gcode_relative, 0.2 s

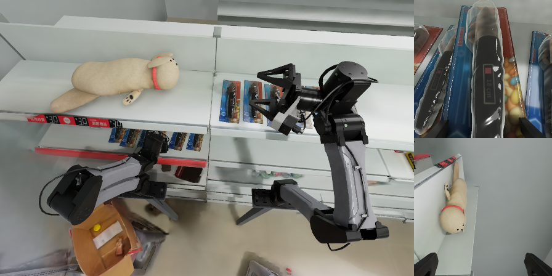R 159 -109 499, 17 99 0, 2 0 100, 91. L 247 273 46, 82 12 -56, 14 -99 -2, 61. Camera -195 4 842, 51 3 -86, 7 -100 1

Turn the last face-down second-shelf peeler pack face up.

T1 G91 G1 X0.0 Y0.0 Z0.0 A0.0 B0.0 C0.0 S91.8
T2 G91 G1 X9.6 Y-1.1 Z-4.7 A-0.1 B0.4 C-5.4 S20.0
